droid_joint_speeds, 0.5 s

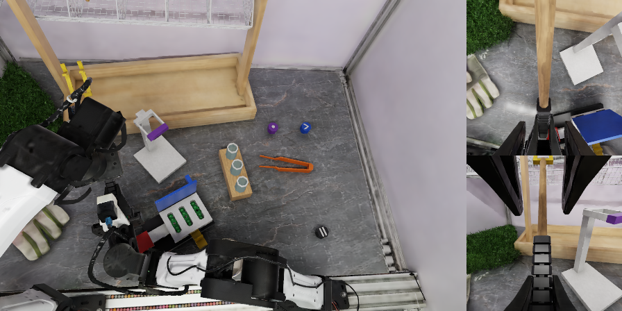R joints 79 131 73 61 63 -3, 251 179 151, 97 26 4, 26 -97 1, 20. L joints -30 82 87 -76 -14 -42, 280 189 231, 37 7 -93, 25 -97 2, 37. Camera 5 -6 865, 42 -13 -90, -6 -99 11

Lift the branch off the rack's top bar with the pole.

[0.00, 0.00, 0.01, 0.00, 0.00, 0.00, 1.00, -0.04, -0.07, 0.18, 0.09, -0.03, 0.15, 0.58]
